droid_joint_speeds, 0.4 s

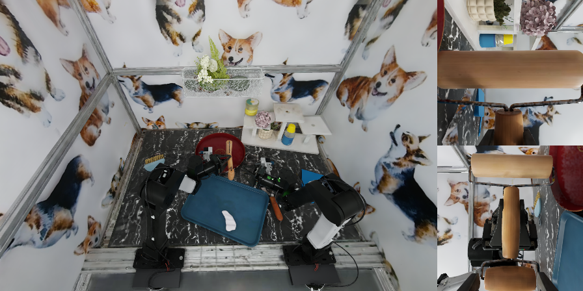R joints 21 98 23 75 -37 89, 319 -64 156, 51 86 -1, -2 0 -100, 50. L joints -24 113 47 68 35 -90, 395 5 150, 49 -87 -3, 3 -2 100, 23. Camera -129 52 875, 64 0 -77, -2 -100 -2

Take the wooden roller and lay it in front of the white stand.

[0.19, 0.20, 0.25, -0.06, 0.18, 0.00, 0.46, 0.00, 0.00, 0.00, 0.00, 0.00, 0.00, 1.00]
